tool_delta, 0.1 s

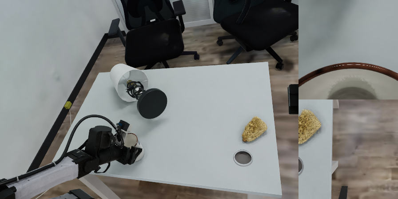R 250 507 363, 9 89 45, 97 2 -23, 92. L -302 749 497, 39 72 57, 83 0 -56, 75. Camera 805, -22 70 68, 96 29 0

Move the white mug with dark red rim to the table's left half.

R500500500 L495500505500500500517
